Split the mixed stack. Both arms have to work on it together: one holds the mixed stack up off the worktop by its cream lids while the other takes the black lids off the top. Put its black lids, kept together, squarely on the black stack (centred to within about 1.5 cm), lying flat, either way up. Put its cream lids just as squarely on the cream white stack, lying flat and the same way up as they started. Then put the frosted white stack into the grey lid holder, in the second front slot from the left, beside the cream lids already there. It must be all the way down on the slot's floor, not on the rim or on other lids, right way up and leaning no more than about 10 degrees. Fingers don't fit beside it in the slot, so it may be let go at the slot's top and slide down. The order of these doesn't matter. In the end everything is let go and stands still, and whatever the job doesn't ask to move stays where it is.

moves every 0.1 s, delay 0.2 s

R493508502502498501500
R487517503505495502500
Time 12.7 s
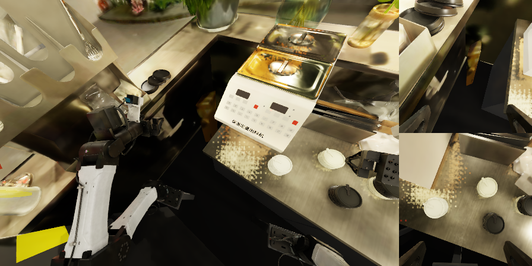C562 R599608273511590543596502471094 L430607330524556579596498472094

R479532503509493501500
R472537506513490500500
R468544509518488498500
R470547514521488497500
R471551517522488496500
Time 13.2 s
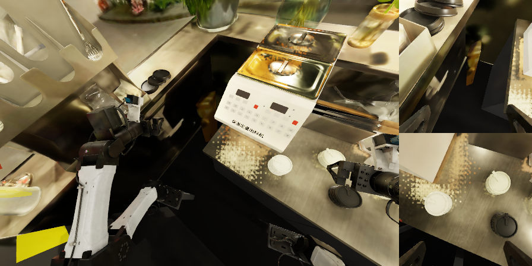C562 R591625270506588547598505479094 L430607330524556579596498472094

R472549520524488495500
R474547522525489495500
R476545522525490494500
R479537523524491495500
R481530523523493495500
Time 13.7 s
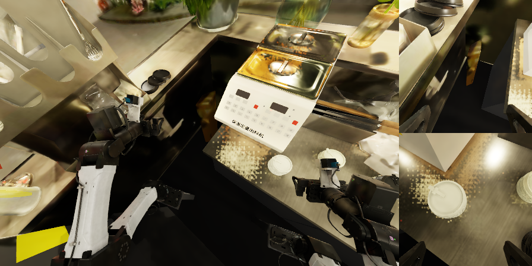C562 R578655270500579562600504496094 L430607330524556579596498472094

R487515522521495497500
R489505520519496498500
R496492518515498499500
R498487515512499499500
R500487511508500499500
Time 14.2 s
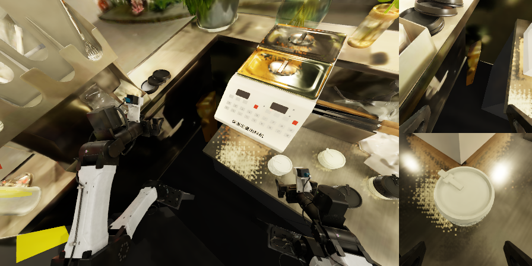C562 R571668273495568573600501505094 L430607330524556579596498472094

R499491507505500500500
R499495504503500500500
R499496503
R499497503
R499499501
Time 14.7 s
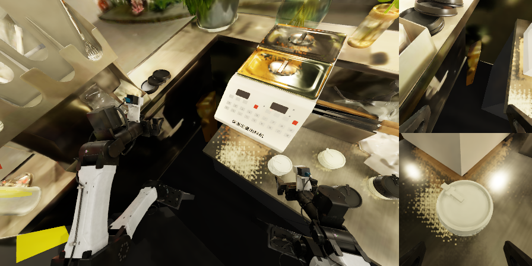C562 R571666275496564577600501505094 L430608330524556579596498472094

hold
hold
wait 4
R501503508
R503507516500501499500
R502509523
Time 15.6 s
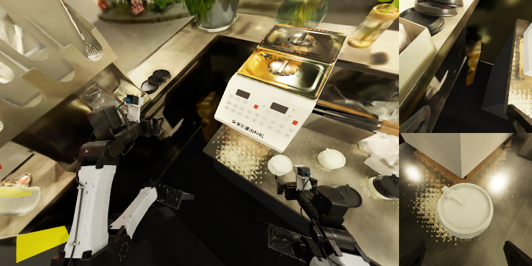C562 R571665276496562578600500505094 L430608330524556579596498472094

R502506528
R502496528505501499500
R503487529508501499500
R502483529508500499500
R502484528507500499500
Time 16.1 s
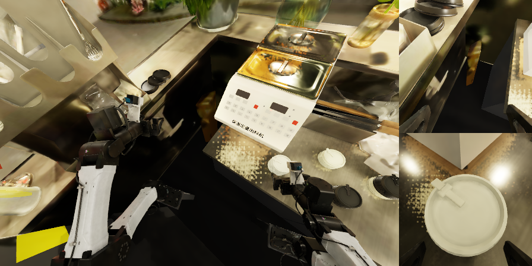C562 R571673281496568573600501505094 L430608330524556579596498472094

R500487526506500500500
R499489524505499500500
R499490519504499500500
R500489515504500500500
R501490511504500500500
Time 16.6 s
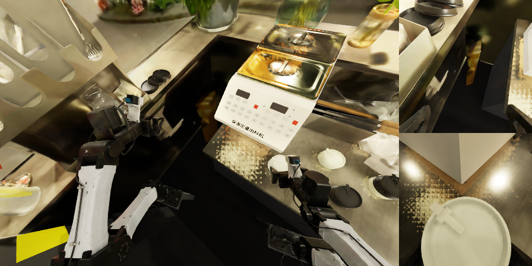C562 R570672288495566575600501506094 L430608330524556579596498472094

R501491509503500500500
R501492508
R501493507
R501494506
R501497504
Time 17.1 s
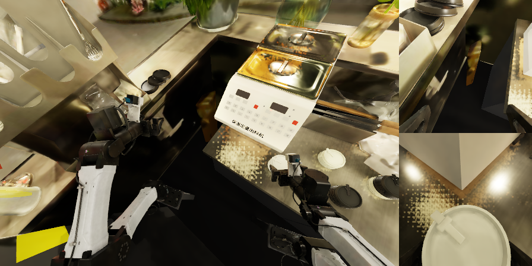C562 R570670289495564577600501506094 L430608330524556579596498472094

R501499502
hold
hold
hold
R501500500500500500495
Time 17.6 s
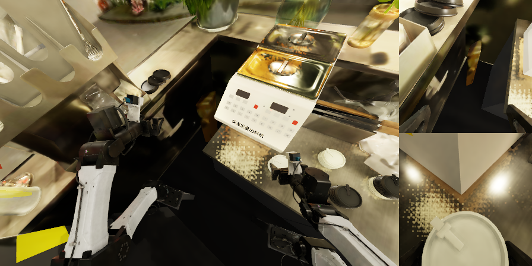C562 R570670290495563577600501506094 L430608330524556579596498472094

R500500500500500500495
R500500500500500500492
R500500500500500500492
R499489493500499501495 L518497492501512494500
R497479487500498502495 L536494484502524488500
R485468475501492503506 L546493477504532485500
